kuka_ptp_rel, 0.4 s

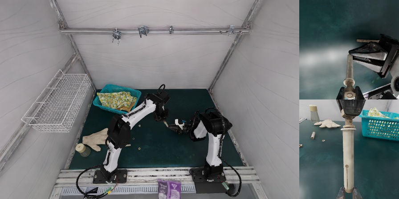R joints 9 123 30 75 -71 -20, 305 -90 58, 16 98 -10, 99 -15 7, 10. L joints -44 118 110 -66 15 -45, 307 -45 149, 1 -36 -93, 0 -93 36, 13. Camera -126 68 882, 65 -2 -76, -2 -100 1

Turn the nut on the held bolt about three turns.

R: PTP_REL {A1 0.00, A2 -0.01, A3 0.00, A4 0.08, A5 0.00, A6 -0.01}
R: GRIP(0.0)
L: PTP_REL {A1 -0.05, A2 0.03, A3 -0.10, A4 0.18, A5 -0.10, A6 46.70}
L: GRIP(0.0)
